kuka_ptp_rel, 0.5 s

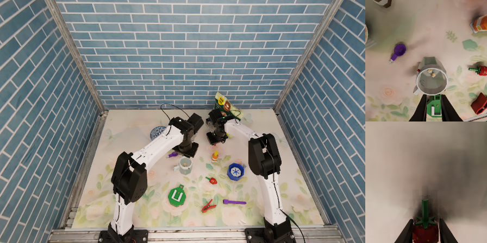R joints 21 134 108 -50 0 -1, 472 -123 18, 21 8 -97, 37 -93 0, 33. L joints -40 115 106 -73 0 -15, 321 38 143, 12 -10 -99, -43 -90 4, 20. Camera -112 71 916, 63 -2 -77, -2 -100 1

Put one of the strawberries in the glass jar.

R: PTP_REL {A1 0.07, A2 0.02, A3 0.08, A4 -0.06, A5 0.47, A6 0.00}
R: GRIP(26.5)
L: GRIP(19.6)
